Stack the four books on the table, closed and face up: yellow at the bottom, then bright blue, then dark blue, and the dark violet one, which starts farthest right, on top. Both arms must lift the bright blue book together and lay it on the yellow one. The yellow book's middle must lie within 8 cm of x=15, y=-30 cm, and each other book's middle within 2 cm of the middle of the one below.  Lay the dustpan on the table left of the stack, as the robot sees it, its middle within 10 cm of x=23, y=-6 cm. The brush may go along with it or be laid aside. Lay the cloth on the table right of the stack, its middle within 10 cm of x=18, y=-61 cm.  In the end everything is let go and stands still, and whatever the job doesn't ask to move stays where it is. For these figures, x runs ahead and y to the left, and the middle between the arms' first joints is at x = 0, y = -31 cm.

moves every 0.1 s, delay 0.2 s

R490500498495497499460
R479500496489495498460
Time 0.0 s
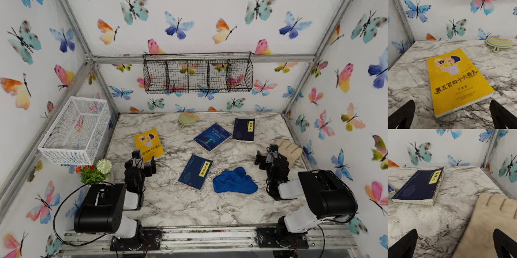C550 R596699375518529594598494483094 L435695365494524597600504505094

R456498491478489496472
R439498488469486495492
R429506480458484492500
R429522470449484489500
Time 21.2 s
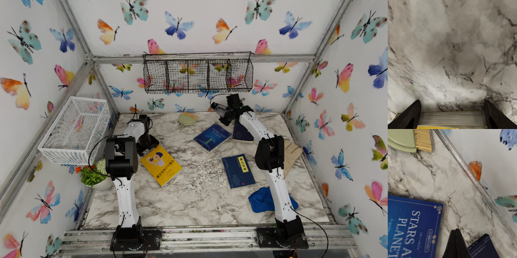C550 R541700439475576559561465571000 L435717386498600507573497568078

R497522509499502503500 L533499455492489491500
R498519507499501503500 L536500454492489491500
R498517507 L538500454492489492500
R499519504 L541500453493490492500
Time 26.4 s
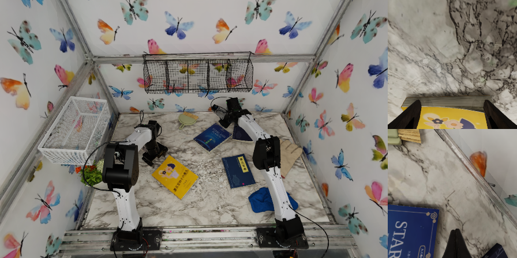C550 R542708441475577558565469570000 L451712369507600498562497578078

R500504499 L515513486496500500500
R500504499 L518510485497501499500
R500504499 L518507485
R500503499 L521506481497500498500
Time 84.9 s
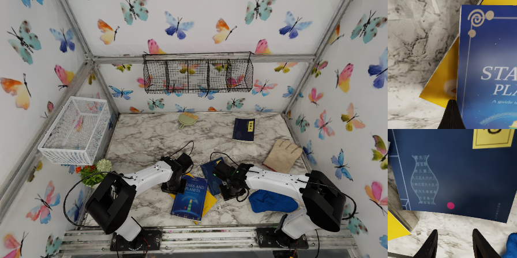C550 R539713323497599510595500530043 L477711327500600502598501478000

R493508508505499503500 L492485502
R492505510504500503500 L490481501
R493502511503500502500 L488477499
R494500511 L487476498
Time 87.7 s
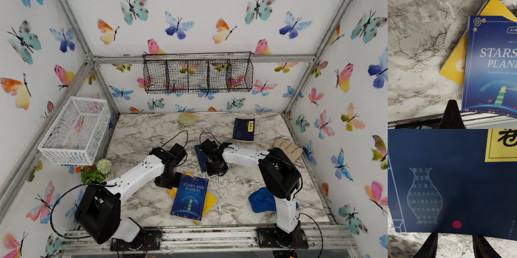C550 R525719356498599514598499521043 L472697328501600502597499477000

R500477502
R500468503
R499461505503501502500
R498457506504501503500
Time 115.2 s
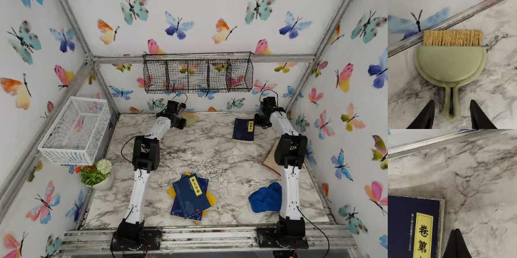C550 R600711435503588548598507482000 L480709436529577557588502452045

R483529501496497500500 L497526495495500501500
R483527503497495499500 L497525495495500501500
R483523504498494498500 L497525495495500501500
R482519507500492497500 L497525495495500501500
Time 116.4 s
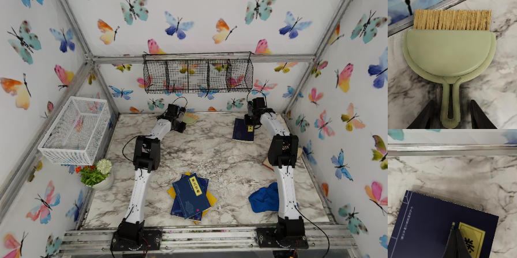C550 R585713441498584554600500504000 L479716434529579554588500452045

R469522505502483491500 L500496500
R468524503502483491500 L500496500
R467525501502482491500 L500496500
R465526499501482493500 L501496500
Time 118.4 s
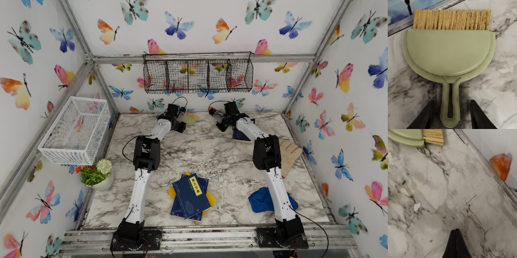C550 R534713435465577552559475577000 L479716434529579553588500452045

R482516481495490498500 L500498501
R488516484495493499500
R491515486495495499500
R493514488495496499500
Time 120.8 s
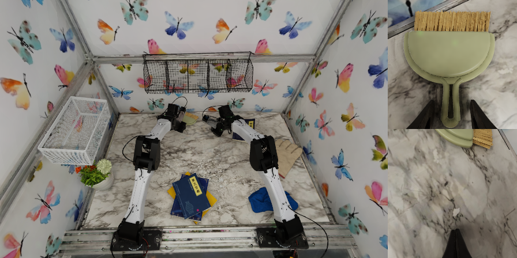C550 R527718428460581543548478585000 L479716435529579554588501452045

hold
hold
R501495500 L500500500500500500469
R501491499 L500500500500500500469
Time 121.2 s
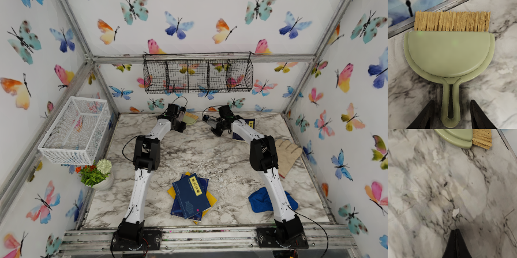C550 R527718428460581544548478585000 L479716435529579554588501452045

R502483498 L500500500500500500484
R504474497
R507465496 L498500495
R508455497501502501500 L496500489499500501500
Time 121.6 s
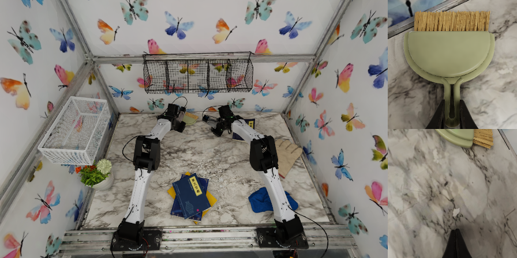C550 R527718428461582542548479585000 L479716435529579554588501452018

R513451498502505502500 L493501482498499502506
R519447501502508503500 L491500478497499502500
R530451505502514504500 L490501477497499502500
R538462505500519504500 L489501478497499503500
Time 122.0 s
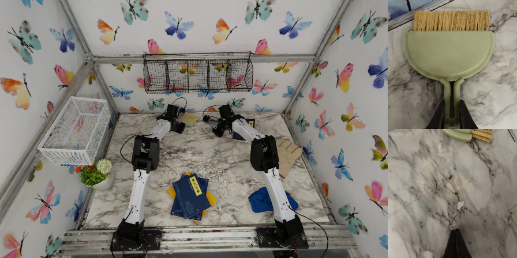C550 R529715426462583541549481585000 L478716430529581552588500452018

R545473504498522504500 L487502476497499503500
R547477506498524504500 L486503473497499504500
R547475509500525504500 L484503469496499504500
R546471510501526504500 L483504467495498504500
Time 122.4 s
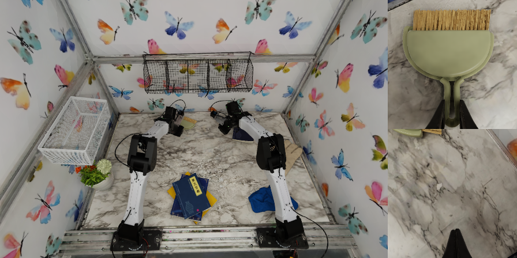C550 R542713426467584543565487575000 L476715422527583549588499452018

R545468510501526505500 L483505467495498504500
R545467510502526505500 L482505466495498505500
R546468509501526504500 L482506464495498505500
R547470508501526504500 L482507463495499505500
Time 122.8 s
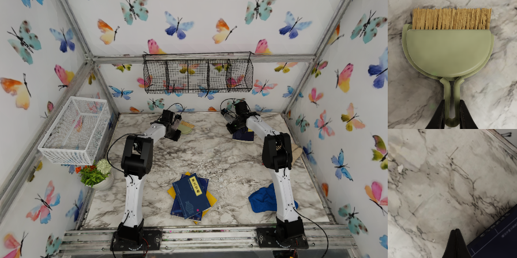C550 R556713428475585546581493558000 L472714412525586545588499453018

R547471507500526504500 L481508462495499505500
R547471506499526504500 L481508461495499505500
R548471506499526503500 L481509460495498504500
R548470508500526503500 L481509460495498504500
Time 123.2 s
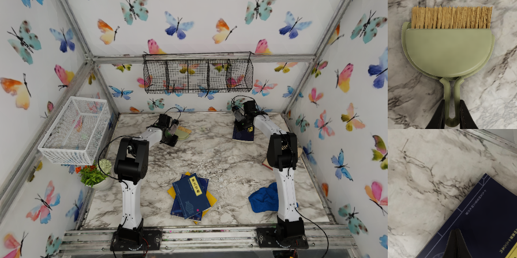C550 R570713430483587547593499536000 L468713401523588542589499454018

R547475506499526503500 L481509460495498504500
R546484503497526503500 L481510460495499504500
R543491501495524503500 L481510459495499504500
R540498500494522503500 L481510459496499504500
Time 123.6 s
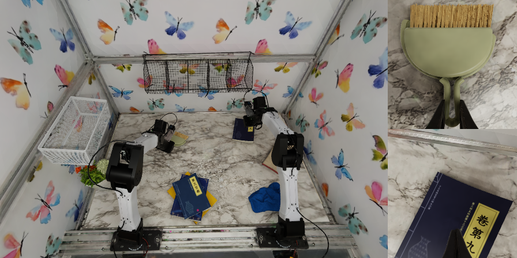C550 R584706433491586550599503512000 L463713390521589539589499455018

R534503498494519502500 L482510458495499504500
R529505496494516501500 L482511458495499504500
R521507496495513500500 L482511458495499504500
R517507498497510500500 L481511457495499504500
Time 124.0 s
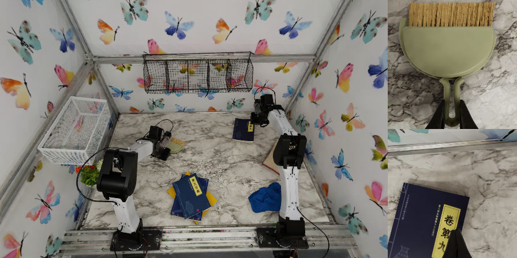C550 R595707434497588547600507493000 L458713378520591538590499456018

R512509499498507499500 L481511457495499504500
R510509500499505499500 L481511457495499504500
R509510501500504498500 L482511457494499504500
R508512502501503498500 L482511456494499504500
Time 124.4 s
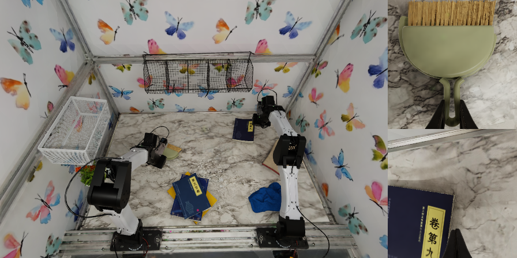C550 R597711434499590544599508487000 L454713367518591536590499457018

R507512502501503498500 L482511455494499504500
R506509503501502498500 L482512454493499504500
R505503505502502498500 L482512453493500504500
R505504504502502498500 L483512453492500504500
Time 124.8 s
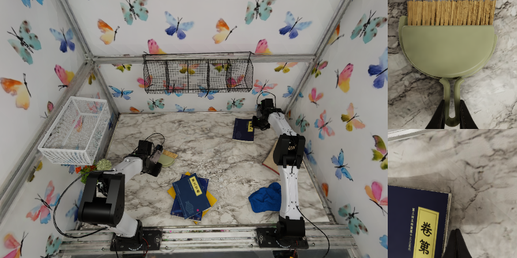C550 R598716434499590543599508486000 L449713355516592535591500458018

R504504503501502498500 L483513452492500504500
R503504501500502498500 L483513451492500503500
R504501502501502498500 L484514451492500503500
R504500502501502498500 L485514452491501503500
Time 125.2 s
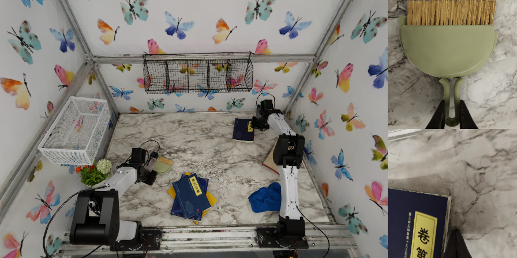C550 R598718434499590544599508486000 L444712345514593535592501460018

R504500501501502498500 L489514456491501502500
R504499501500502498500 L491514460491501502500
R505498500500502498500 L494514465491502501500
R505498500500502498500 L496514469491502501500
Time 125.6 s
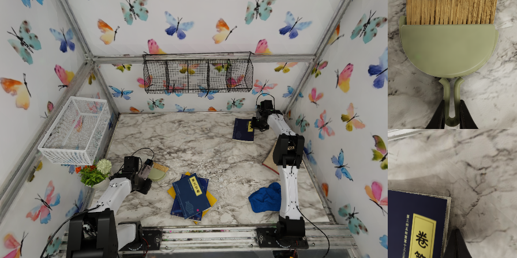C550 R598719435499589545599508486000 L440712335512593534592503461018

R504498500500502498500 L498514474491502501500
R504498500500502498500 L499514476491502500500
R503498500 L500514479491501500500
R503498500 L500514481492501500500
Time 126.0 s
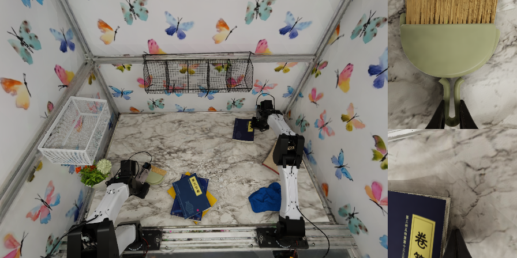C550 R598719435500589545599507485000 L438712332511594533592503460018

R501498500 L501514482492501500500
L501514482492501500500
L501514482492501500500
L501514482492501500500
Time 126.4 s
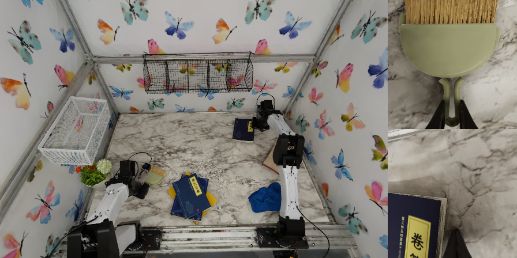C550 R599719435502589545599506484000 L438712332511594533592503460018

L501513483492501500500
L501511484493500500500
L501509487494500500500
L500507489494500500500
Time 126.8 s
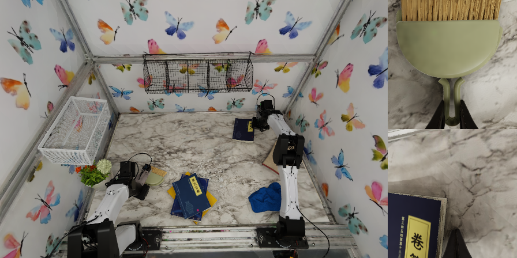C550 R599719435502589545599506484000 L438714330511594532591503460018

L500505491495500500500
L500503494497500500500
L500501497
hold
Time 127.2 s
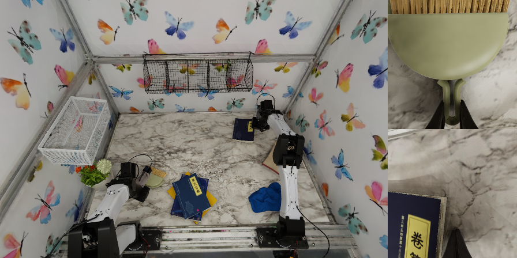C550 R599719434502590544599506484000 L438715328512595527591500459018

hold
L499499503
L499498504
L499498504
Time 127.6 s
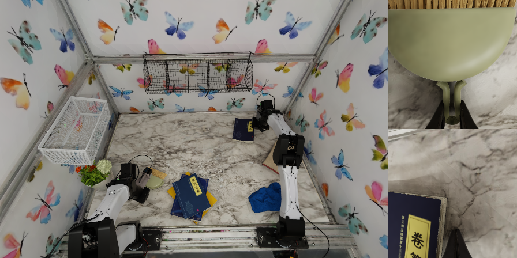C550 R599719435502590544599506484000 L439716326512596526591500459018

L499498505
L499498505
L499498504
L499498504
R497499501 L499498504501500500514
R495500502500501500500 L499498503501500500514
R493500503 L500498503501500500509
R492501502500502501500 L501497504
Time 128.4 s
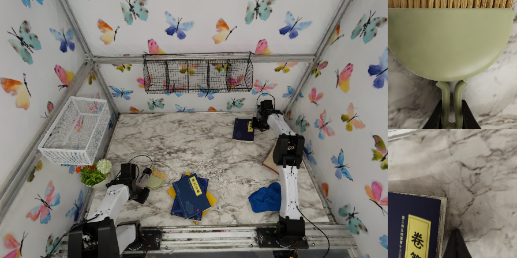C550 R599718435502589545598506484000 L438716326512596525591500459030

R488507500499499500500 L501494504
R485510500498497499500 L501491504
R482510502499494497500 L501484504
R482510503500493496500 L501478506
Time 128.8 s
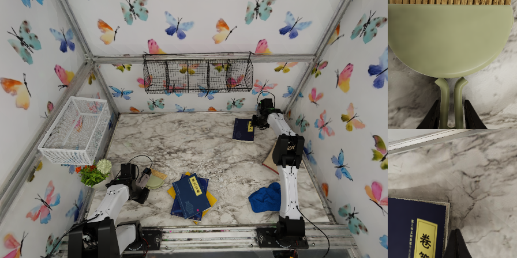C550 R597716437501588547598507483000 L438716325512596524591499460031

R481509504501491496500 L500472507503500500500
R479508506501489495500 L501470505
R476509507502488495500 L501472502
R474509507502487495500 L501474501
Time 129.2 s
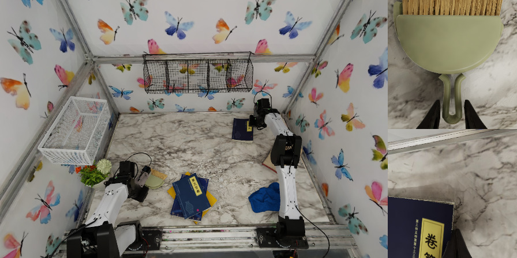C550 R593716438501587549599505489000 L438710327511596526591500460031

R471508507503485494500 L501478500
R470507508504484493500 L501480500
R468507508504483493500 L501483501
R466509507504483493500 L501485502
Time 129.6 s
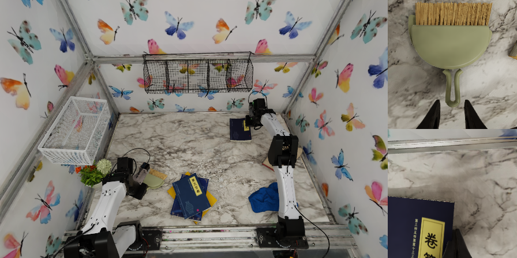C550 R587716440500585552600500500000 L438704327511596525591500460031

R466511505504482492500 L501487502
R467511504504482491500 L501488503
R467512502504481491500 L500488504
R466509502504481492500 L500488505503500500500
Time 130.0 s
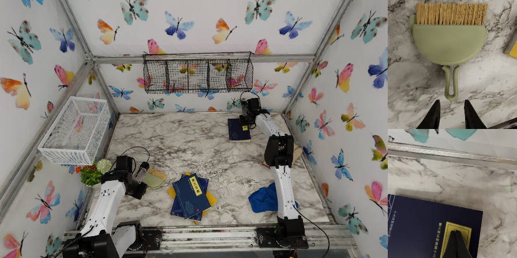C550 R577715443497583556599494515000 L438702326512596524591499460031

R464509500503480492500 L500489506503500500500
R460509497501480493500 L500491506504500500500
R459509496501479493500 L500491506504500500500
R459510496501479494500 L500492506504500500500
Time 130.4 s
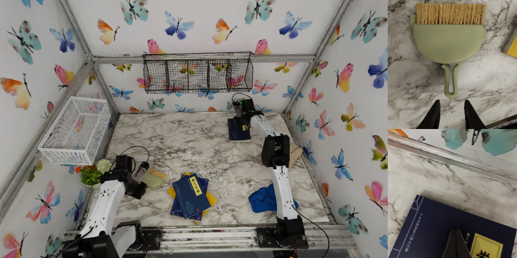C550 R568715444493580559594486531000 L438701325512597523591499460031

R460509495502479494500 L500492506503500500500
R460509493502479494500 L500493505
R459509491502479494500 L500495504
R460510489502479494500 L501498501
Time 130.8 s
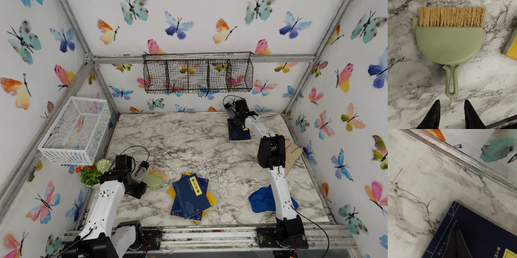C550 R557715443486579559586480547000 L438700327511596526591500460031

R461511486501479496500
R462510484500480497500
R463505484500480499500
R462500483500480500500
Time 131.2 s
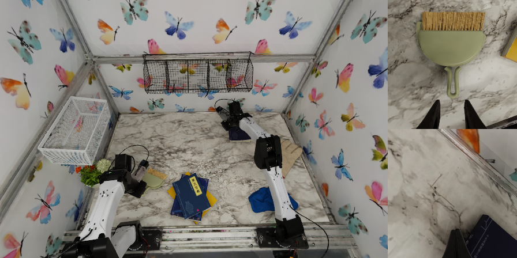C550 R546717440479580557575476562000 L438699327511596526591500460031

R462500481499479500500
R462500478498479500500
R466500476498480500500
R469500477498482500500
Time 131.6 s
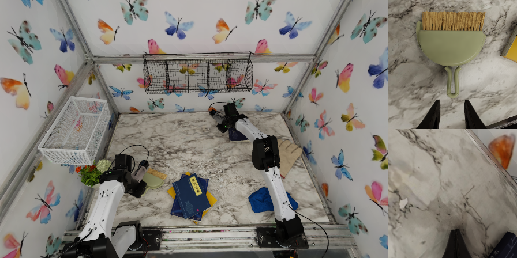C550 R537718436470580552563475573000 L438699327511596526592500460031

R476500480498485500500
R481498482498488500500
R486497485498491500500
R488497486498492500500
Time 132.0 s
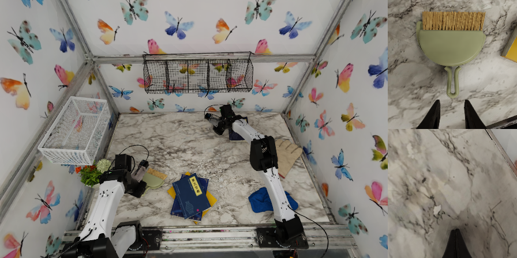C550 R530718432464580547553476581000 L438699327511596526592500460031

R490497487498494501500
R490497488498494501500
R491497488498495501500
R491497488498495501500
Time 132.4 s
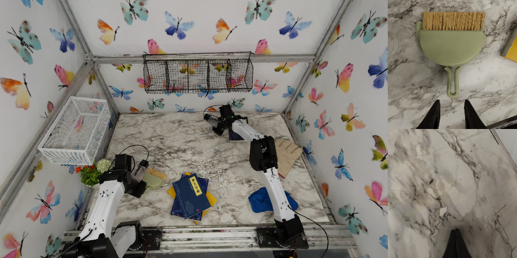C550 R529718432463580547551476582000 L438699327511596526592500460031

R492497489498496500500
R492497489498496500500
R493497490498496500500
R495497492499497500500
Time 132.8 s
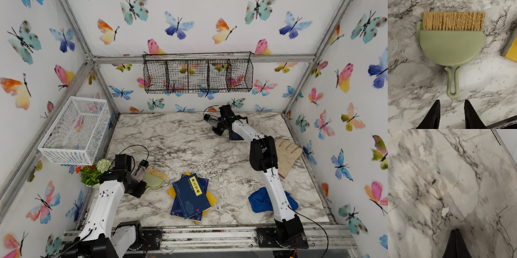C550 R528718431462580546550476583000 L438699327511596526592500460031

R498497496
R501497499
R501497502
R502497502
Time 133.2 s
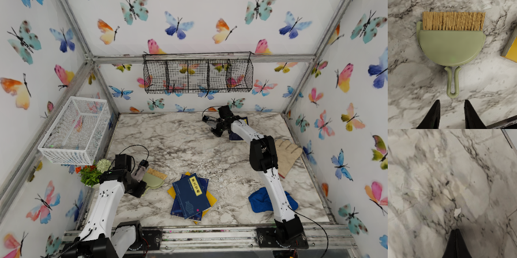C550 R527718428460581543547478585000 L438699327511596526592500460031

R501497503
R502497503
R501497503
R501497503
R501497503
R501497503
R501497502
R502489502
R502480501
R506467500501501500500
R510456500501502501500
R524461503501505501500
R536471504500508501500
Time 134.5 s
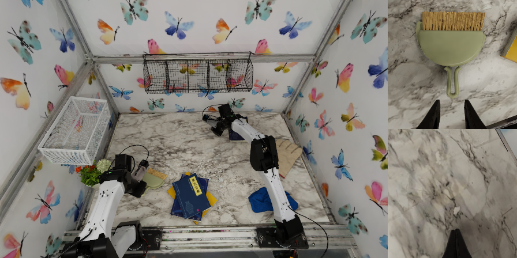C550 R527712427460581543547478585000 L438699327511596526592500460031

R555489508498512500500
R567505508495515500500
R571514509494517500500
R569514509495517501500
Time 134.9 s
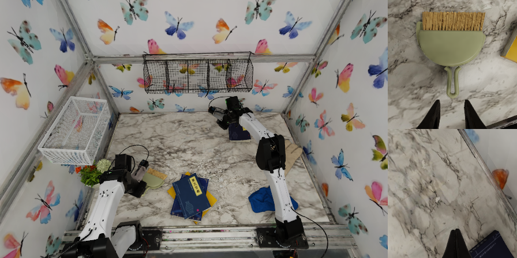C550 R540701431463579549555476580000 L438699327511596526592500460031

R567509510496517501500
R565503511498517501500
R566500512499517501500
R566500512499517501500
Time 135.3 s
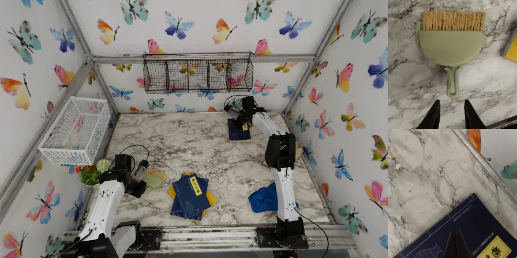C550 R563705434471582550568480571000 L438699327511596526592500460031

R560501511499516501500
R554504511499514501500
R539519507497511501500
R528534504495508501500
